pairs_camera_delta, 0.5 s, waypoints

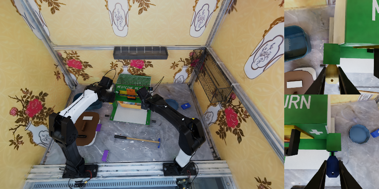R 51 73 871, 8 10 99, 99 8 -8, 29. L -227 36 901, 7 24 97, 99 8 -9, 29. Camera 895, 1 -64 -77

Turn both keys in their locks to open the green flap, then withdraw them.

R: position x=-6 y=+37 z=-30 rotation rx=+0.4 ry=-0.3 rz=+1.2 grip=-29 | L: position x=-11 y=+42 z=-35 rotation rx=-0.9 ry=-0.8 rz=+1.6 grip=-29
